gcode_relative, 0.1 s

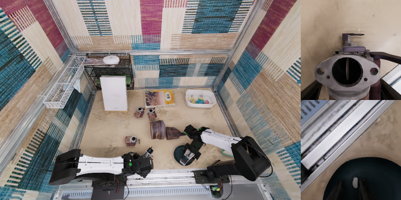R 93 -167 24, -38 35 -86, 72 70 -3, 25. L 77 106 25, 30 -23 -93, -68 -73 -4, 85. Camera -111 54 895, 63 -1 -78, -3 -100 -1

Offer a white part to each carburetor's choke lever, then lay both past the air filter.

T1 G91 G1 X0.1 Y-0.4 Z-1.0 A0.0 B0.0 C0.0 S25.4
T2 G91 G1 X0.0 Y0.0 Z-1.7 A-0.1 B0.3 C-0.2 S85.6
